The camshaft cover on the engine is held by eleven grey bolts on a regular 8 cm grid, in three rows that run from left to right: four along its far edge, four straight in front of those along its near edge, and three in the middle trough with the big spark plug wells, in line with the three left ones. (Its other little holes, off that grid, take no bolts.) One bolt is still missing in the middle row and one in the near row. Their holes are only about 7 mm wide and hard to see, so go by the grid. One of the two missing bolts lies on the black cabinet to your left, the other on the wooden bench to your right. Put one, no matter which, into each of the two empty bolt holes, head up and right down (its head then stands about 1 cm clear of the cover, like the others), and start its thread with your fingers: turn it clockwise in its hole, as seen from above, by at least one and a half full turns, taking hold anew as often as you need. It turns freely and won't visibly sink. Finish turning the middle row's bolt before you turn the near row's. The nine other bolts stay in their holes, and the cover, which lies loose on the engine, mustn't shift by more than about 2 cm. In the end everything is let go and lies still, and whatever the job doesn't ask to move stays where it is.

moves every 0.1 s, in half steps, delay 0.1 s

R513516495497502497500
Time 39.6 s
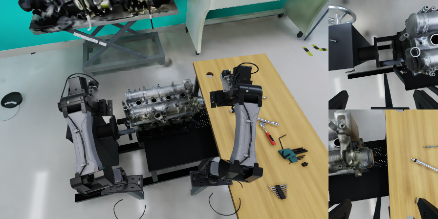C559 R557664361497587550600499508092 L421667351497589545600499507092

R525530490496504496500
R550562481490510491487
R570576474491512486487
R585588466491512481483
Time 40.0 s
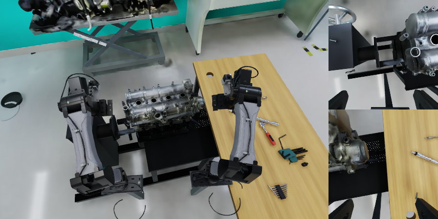C559 R561673358499591542600500504083 L421667351497589545600499507092

R595594467490512478489
R601598470489510479484
R604602473485510481489
R605602474482508484484
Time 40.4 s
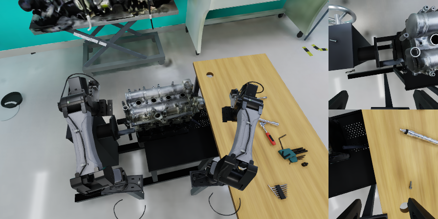C559 R575692350508595530600494493062 L421667351497589545600499507092

R604606475478506485489
R604614475473504491484
R604618473471504496489
R598612473474502498486
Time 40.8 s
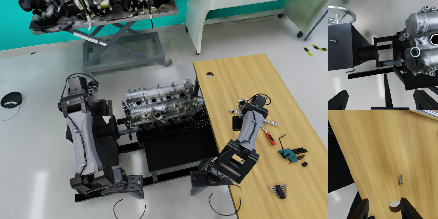C559 R591711344512598515599491486042 L421667351497589545600499507092

R589608473475500501491
R567590483479496502493
R548574489482494505500
R524548495487492505500
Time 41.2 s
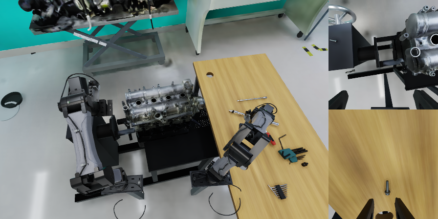C559 R603728340508600501598492484030 L421667351497589545600499507092

R514530497490494505500
R508512500494494500500
R507504498
R507498498
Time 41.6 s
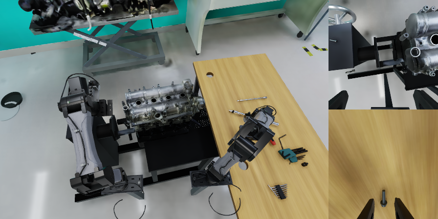C559 R605734340507600497599493486029 L421667351497589545600499507092

R504498498
R503498497
R503498497
hold
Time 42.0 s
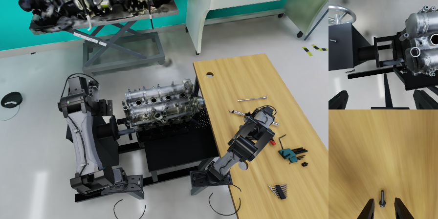C559 R605734340507600497599492487029 L421667351497589545600499507092

hold
hold
hold
R497500494
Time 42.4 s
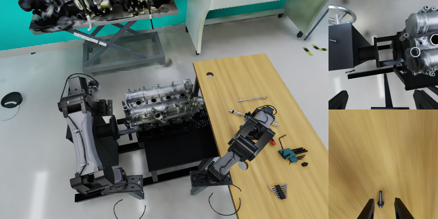C559 R606734340508600497599492488029 L421667351497589545600499507092

R497500494
R497500494
R496500496
R496500496
hold
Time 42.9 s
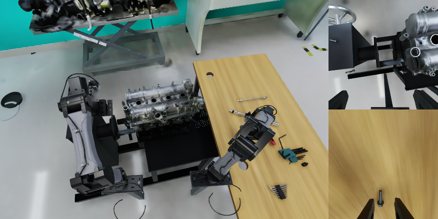C559 R606734340507600496599492488029 L421667351497589545600499507092

hold
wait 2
R501512496497506503500
R502524491493508507500
R499534489491508510500
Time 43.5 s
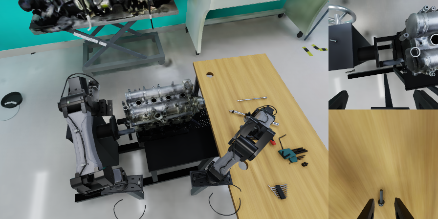C559 R606734339506600495599493488029 L421667351497589545600499507092

R497536489491508510500
R495528493493506507500
R496522496495504506500
R497516497496504504500
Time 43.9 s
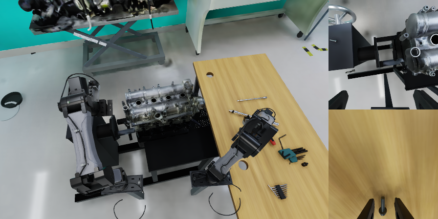C559 R605740337501599490599498487029 L421667351497589545600499507092

R497514497496504504500
R499508499
R499504501
R500506500
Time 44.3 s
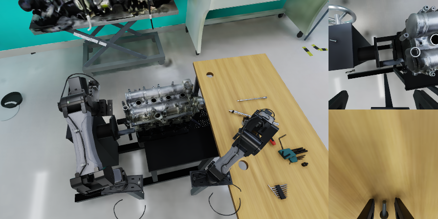C559 R605741337499599488599500487029 L421667351497589545600499507092

R500504500
R500504500
R500504500
R499504501
R500504500
R500504500
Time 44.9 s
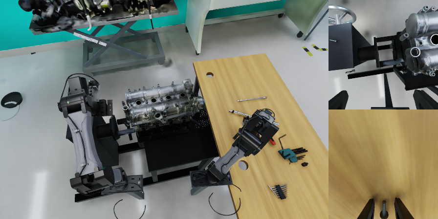C559 R605741337498599488599500486029 L421667351497589545600499507092

R500504500
R499504499
R499504499500502500471
R499504499500500500471
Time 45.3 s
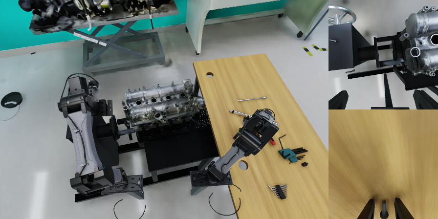C559 R605741337499599487599499485020 L421667351497589545600499507092

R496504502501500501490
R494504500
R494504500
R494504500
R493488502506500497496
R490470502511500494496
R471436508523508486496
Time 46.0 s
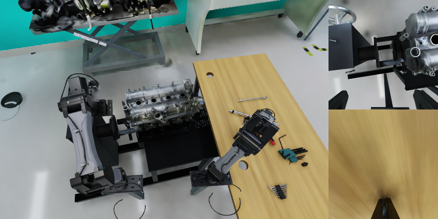C559 R605741336499599487599499484005 L421667351497589545600499507092

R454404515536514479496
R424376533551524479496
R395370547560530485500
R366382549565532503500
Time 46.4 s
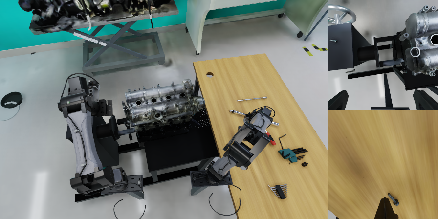C559 R599728338510599503597491476000 L421667351497589545600499507092

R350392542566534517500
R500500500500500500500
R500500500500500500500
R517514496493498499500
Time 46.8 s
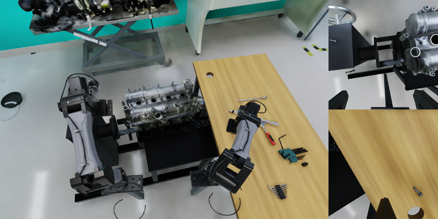C559 R586716343511597523594497465000 L421667351497589545600499507092

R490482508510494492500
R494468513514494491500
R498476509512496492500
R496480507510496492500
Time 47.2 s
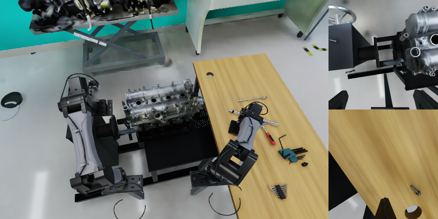C559 R587719342510598518594497465000 L421667351497589545600499507092

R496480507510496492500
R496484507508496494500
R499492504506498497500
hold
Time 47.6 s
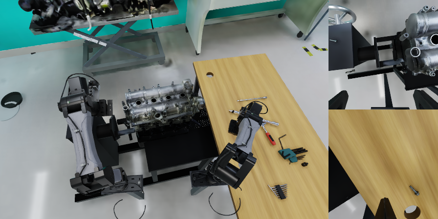C559 R587716343512597522594495466000 L421667351497589545600499507092

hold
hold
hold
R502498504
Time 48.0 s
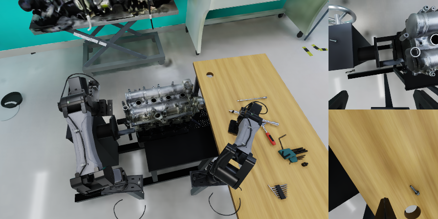C559 R587717343512597521594495466000 L421667351497589545600499507092

R502498504
R502498504501498499524
R500498503501498499524
R500498503500498500517
R499500501
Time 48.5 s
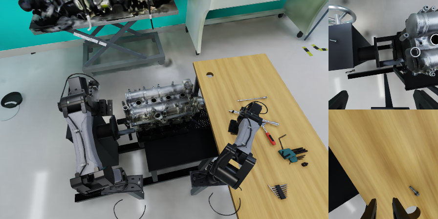C559 R587716343513597522594495466023 L421667351497589545600499507092

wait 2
R504504498500514503500
R508508494500530506500
R519516488502566513500
R527526482501596517500
R537536477501624520500
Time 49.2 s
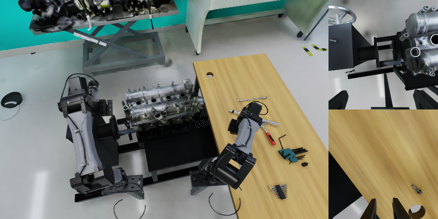C559 R587716343513597522589499454024 L421667351497589545600499507092

R543544471501640523500
R547546467501652520500
R549544464501656517500
R549544464502660513500
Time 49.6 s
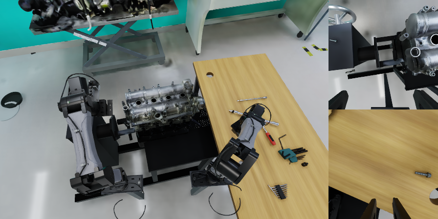C559 R592721341514598516545508411024 L421667351497589545600499507092

R549544464502660510500
R549544464502660507500
R549544461502660504500
R546540461500656500500
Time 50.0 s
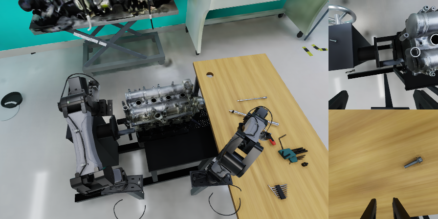C559 R598727338515599507473511404024 L421667351497589545600499507092

R546536464500648497500
R540528468500624494500
R537518471498600493500
R529508480497566492500
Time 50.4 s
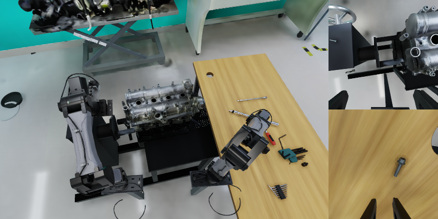C559 R603732334516599499421512440024 L421667351497589545600499507092

R522504482494542495500
R519502485493526496500
R516502485491518498500
R516502485491514498500
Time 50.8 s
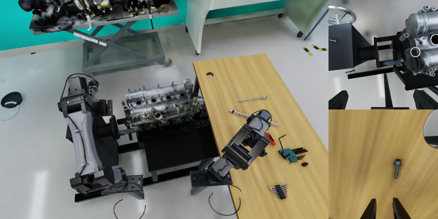C559 R604733334517599498412514456024 L421667351497589545600499507092

R516502485491512498500
R511502485491508498500
R505500488493504499500
R500500492
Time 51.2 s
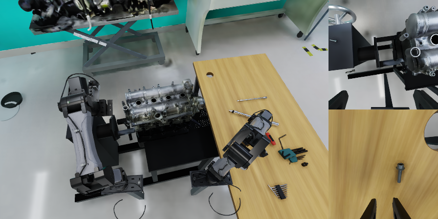C559 R606733333518598495410515460024 L421667351497589545600499507092

R497500494
R493502493
R493502493
R494502495
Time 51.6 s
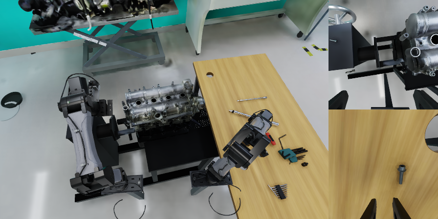C559 R607733333519598494410515460024 L421667351497589545600499507092

R493502496
R496502496
R496500499
hold
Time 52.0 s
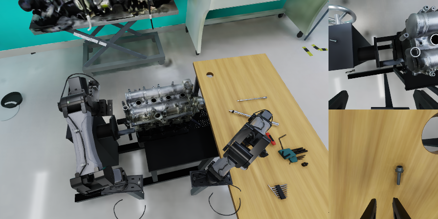C559 R607733332518598493409514460024 L421667351497589545600499507092

hold
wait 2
R495514493497500506500
R494526486493500510500
R489536482491500513500
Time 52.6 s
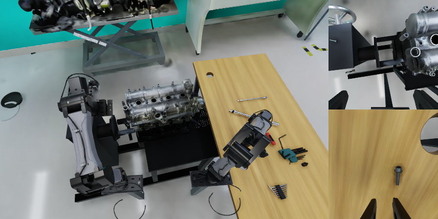C559 R606734332517598492409513460024 L421667351497589545600499507092

R487540485489500515500
R485532489491498513500
R485528489492498512500
R488520492495498509500
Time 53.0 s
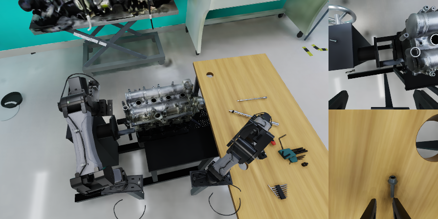C559 R605739329511598486408505461024 L421667351497589545600499507092

R490516493496498507500
R491512495497498506500
R491510495
R493508496
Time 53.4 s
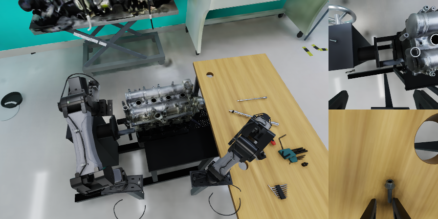C559 R605741329509598484408502461024 L421667351497589545600499507092

R493506496
R493506496
R493506496
R493506496
R493506496
R491506498
R493506499
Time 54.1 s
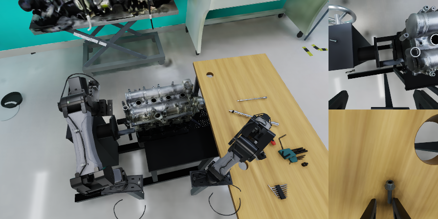C559 R605741329509598484408502460024 L421667351497589545600499507092

R494504500
hold
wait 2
R497500500
R497500500500498500476
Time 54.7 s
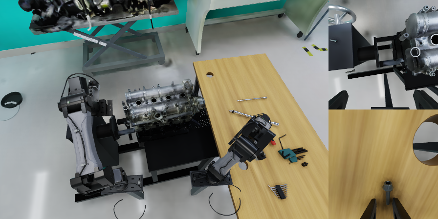C559 R604741328508598484408501460024 L421667351497589545600499507092

R497500500500498500476
R500500503501500499492
hold
hold
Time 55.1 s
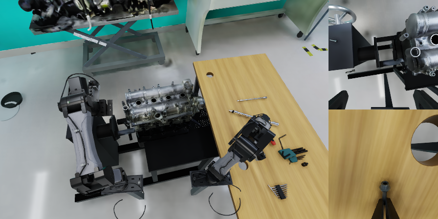C559 R604741328508598483408500460005 L421667351497589545600499507092

hold
R500492503504500496496
R501484501505500494496
R501470501511500488496
R503456503515500484496
R507450507518500481496
R513450512516500482496
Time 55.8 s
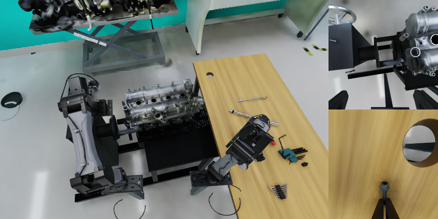C559 R602739327511598486409504460004 L421667351497589545600499507092

R512466511511500488496
R509478508508500491497
R507484507505500494497
R507484507505500494497
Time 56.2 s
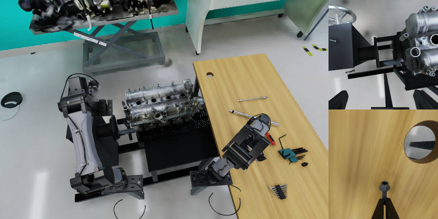C559 R603736327514598489409509460004 L421667351497589545600499507092

R509482508507500493497
R510482509507500493497
R509484508505500494497
R507490507
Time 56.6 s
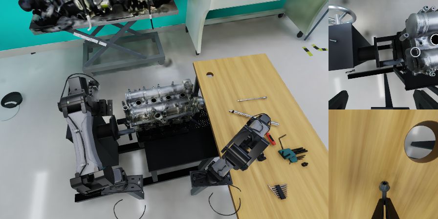C559 R603735327516598491409511460004 L421667351497589545600499507092

R506494505
R506496505
R506496505
R506496505
R506496505
R506496505
R506496505
R504496504
hold
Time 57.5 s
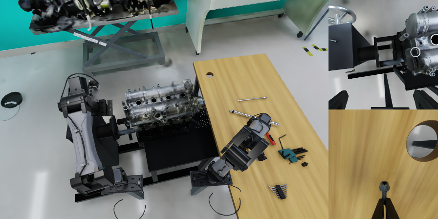C559 R604734328517598492409512460004 L421667351497589545600499507092

hold
hold
R486492503504488498497 L500500500500500500460
R473486505508478500497 L500500500500500500460
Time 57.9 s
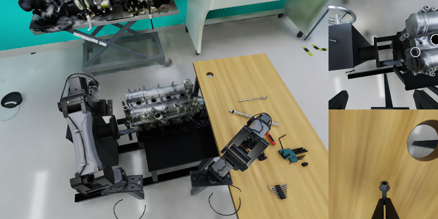C559 R604734328517598492409512460004 L421667351497589545600499507083

R442470510517450494497 L500500500500500500460
R411468511521428492497 L500500500500500500471
R387464514528404485497 L500500500500500500481
R383458518533390479497 L500500500500500500494
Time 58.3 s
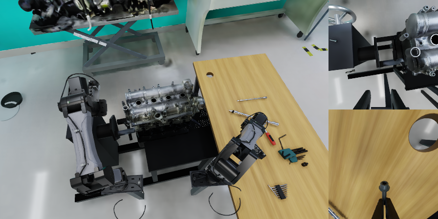C559 R596726331524597508422525442004 L421667351497589545600499507027

R378460518537380466497
R375460521539376457497
R371464520540374450497
R372464521540374444497
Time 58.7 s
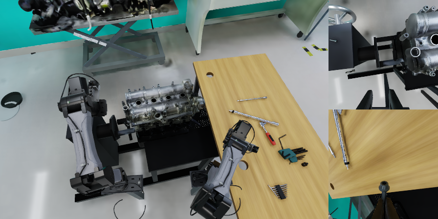C559 R578715335529582549474556421004 L421667351497589545600499507024

R374466520531374445497
R374466523523374445497
R374468523512374448497
R372462521508374450497 L503500500
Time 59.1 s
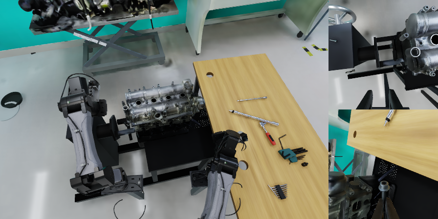C559 R558705338509562578540569440004 L421667351497589545600499507024

R372446521508376453497 L518496498503506494500
R374434526509376454497 L535494497505510488500
R375434524514378458497 L576486497509522476500
R376436523518380462497 L613478492511532464500
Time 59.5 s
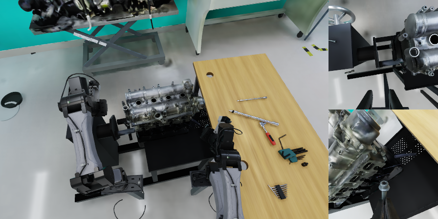C559 R539698341474564573581555481004 L423667351500589545600498505024

R374436520527382468497 L645468486513540453500
R371434517531382472497 L660464478510544444500
R372434516537386477497 L669464475501548439500
R373432517542388481497 L669464475496550436500
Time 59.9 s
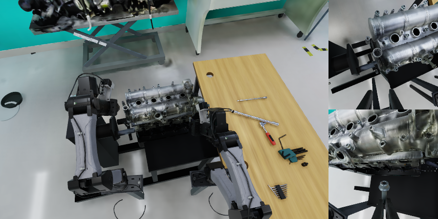C559 R520688344447566554585540535004 L442663351525584548597480484024

R373434514546392488497 L663468476489550438500
R372432513551394492497 L658470479483548441500
R377438510551400498497 L632478485484538453500
R384436508553406505497 L610484492487528461500
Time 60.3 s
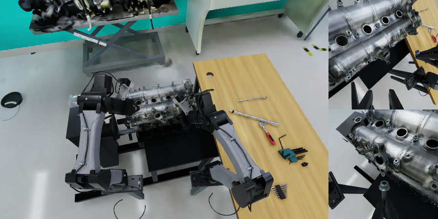C559 R501679348430564532557522579004 L465662348556577532582456464024

R407450504544424508497 L576486499496516472500
R426464501536440508497 L554494503498508479500
R453478495523460507497 L534498504498504485500
R470486497515474508497 L524494500498502487500
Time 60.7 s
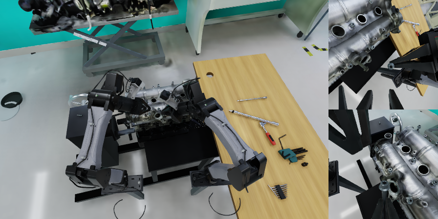C559 R489672350421559518526504597004 L475662348565572525574447459024

R481494497507484507497 L520488499499502489500
R483498498502488507497 L517490496500504492500
R484498499500490506497 L517492494500504492500
R484498499499492504497 L517492494500506492500
